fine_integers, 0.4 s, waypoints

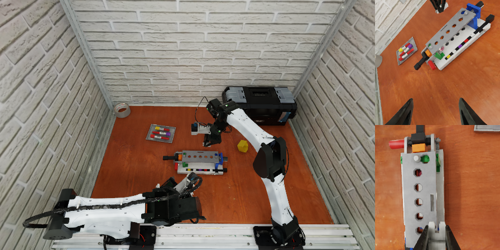R 378 -15 130, -11 39 -92, 99 -3 -13, 19. L 150 114 190, 77 -12 -63, -50 -72 -48, 57. Camera -118 80 895, 62 0 -78, 0 -100 1
37792,-1532,12977,-20065,-18979,-2644,1929,14962,11418,18954,-24397,10517,-12296,5715

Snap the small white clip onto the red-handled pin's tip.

34867,827,19170,-22006,-14259,-2695,0,16210,9054,20461,-22928,10128,-13674,5790
